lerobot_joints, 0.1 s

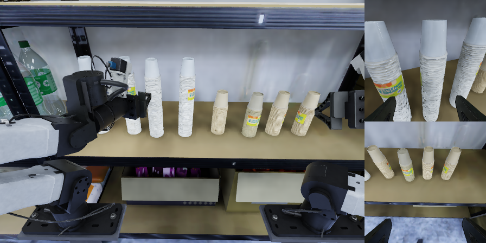R joints 54 9 53 -91 42 35, 109 -312 227, 84 1 -54, 2 -100 1, 92. L joints -26 33 9 20 -7 0, 267 162 192, 94 -32 -9, -33 -94 -2, 78. Camera -252 26 430, 84 0 -53, 1 -100 1
{"right_j1.pos": 53.8, "right_j2.pos": 9.4, "right_j3.pos": 52.9, "right_j4.pos": -90.6, "right_j5.pos": 42.3, "right_j6.pos": 35.0, "right_grip.pos": 100, "left_j1.pos": -25.9, "left_j2.pos": 33.3, "left_j3.pos": 8.5, "left_j4.pos": 19.7, "left_j5.pos": -6.7, "left_j6.pos": 0.3, "left_grip.pos": 84}

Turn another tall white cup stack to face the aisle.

{"right_j1.pos": 53.8, "right_j2.pos": 9.4, "right_j3.pos": 52.9, "right_j4.pos": -90.6, "right_j5.pos": 42.3, "right_j6.pos": 35.0, "right_grip.pos": 100, "left_j1.pos": -28.3, "left_j2.pos": 36.4, "left_j3.pos": 10.5, "left_j4.pos": 21.1, "left_j5.pos": -9.2, "left_j6.pos": -0.8, "left_grip.pos": 84}
